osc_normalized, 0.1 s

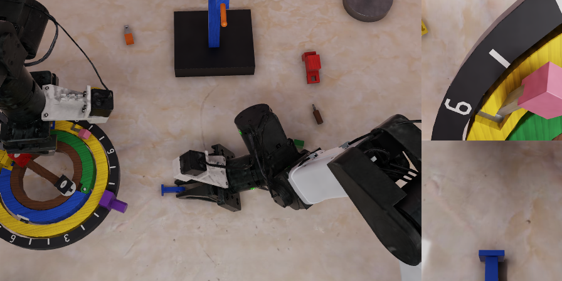R 252 42 13, -8 88 -47, 100 9 0, 22. L 302 245 144, 2 -3 -100, -100 -8 -2, 61. Camera -6 -1 845, 39 0 -92, 0 -100 0

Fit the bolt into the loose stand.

[0.003, -0.002, 0.000, 0.000, 0.000, 0.000, 0.53, 0.000, 0.000, 0.000, 0.000, 0.000, 0.000, -0.08]
